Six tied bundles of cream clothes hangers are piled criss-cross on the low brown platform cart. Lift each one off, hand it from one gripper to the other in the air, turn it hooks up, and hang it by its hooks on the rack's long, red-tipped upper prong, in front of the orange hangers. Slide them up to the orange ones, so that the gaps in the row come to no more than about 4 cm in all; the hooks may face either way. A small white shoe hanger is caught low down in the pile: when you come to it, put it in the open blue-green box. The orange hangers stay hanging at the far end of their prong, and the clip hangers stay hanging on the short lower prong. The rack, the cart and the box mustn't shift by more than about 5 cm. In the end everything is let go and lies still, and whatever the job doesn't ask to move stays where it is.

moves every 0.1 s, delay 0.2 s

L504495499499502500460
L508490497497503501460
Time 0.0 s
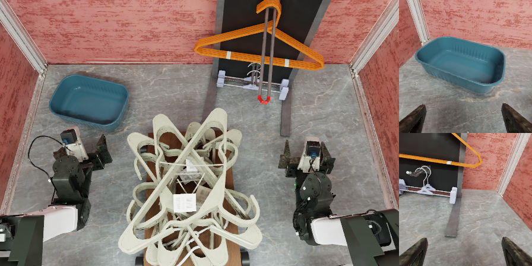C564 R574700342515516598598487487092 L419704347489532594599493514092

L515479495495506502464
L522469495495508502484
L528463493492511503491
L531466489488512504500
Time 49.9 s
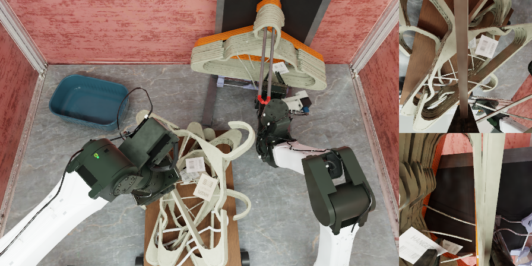C564 R552684390514498599493600503055 L485668302539591517582458538004

R497526478492499497500 L522469508516521476496
R496526468492499497500 L524468508517522475496
R494522462492499497500 L524466507519522474496
R495517460493496496494 L525465505520523473496
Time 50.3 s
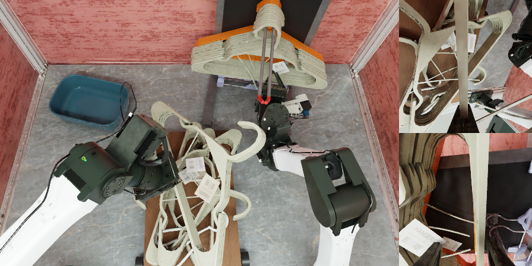C564 R551685386513498599493600503055 L488666304552584517580445524004

R495515460494494495494 L525463504520523473496
R493511461496489493500 L525462504521523472496
R489509462497484490500 L525461504521523472496
R484506463499479488500 L523462502522523472496
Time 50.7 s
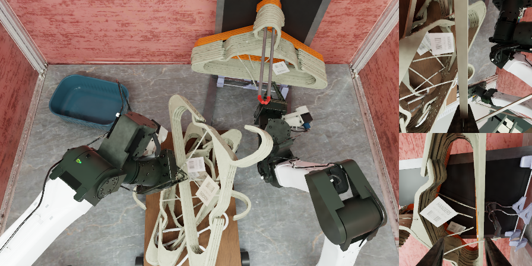C564 R550682374510495599492599506050 L493665306568572514572431505004

R480504463500476487500 L522460501522523472497
R478503463501474486500 L521460500523523471497
R477502463501473486500 L520459498523523471497
R478502463502472485500 L518461497523522472497
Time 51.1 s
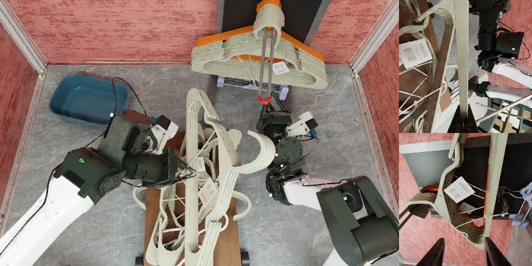C564 R545675363490487599495599513050 L498664307582557508558419487004

R476503462502472485500 L517461497522522473497
R475505462502471485500 L515463497521521475497
R474507462501471485500 L513466497520520476497
R474508462501471485500 L511472496519519478497
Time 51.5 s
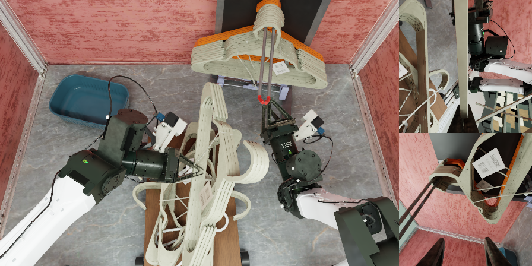C564 R541666352466477591499597524050 L502660307591540501539413469004

R474509462501472485500 L508475495517517480497
R474511462500472485500 L506475495516515482497
R475514463499472485500 L505474495515514483497
R476516465498472485500 L503476495513511486497
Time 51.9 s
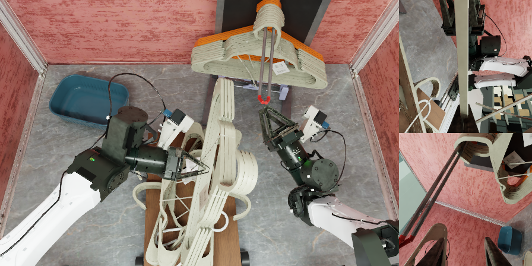C564 R535655341443469576500593538050 L504659307596528493523412458004

R477518467498472485500 L501478495511509489497
R478518469498472485500 L499481496509507491497
R478513471498473485500 L499482496508506493497
R484514480496480488500 L499483497507505493497
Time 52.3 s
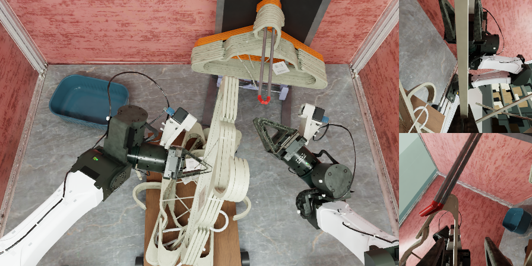C564 R530651331423469556499588547050 L505657307597523489515413453004

R486513481496481489500 L499484497507505494497
R488517484495482490500 L499484497506505494497
R489518488494483490500 L499484497506505494497
R490516489494485491500 L499483497506505494497
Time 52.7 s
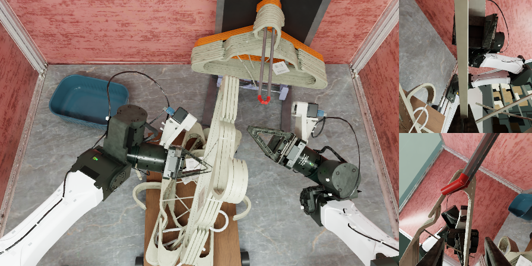C564 R526646323412472537497584554050 L505657307597523489515413452004

R491517492493486492500 L499483497506505494497
R493518495492488492500 L499483497506505494497
R494519497492490493500 L499483497506504494497
R495521501490493494500 L499482497506504494497
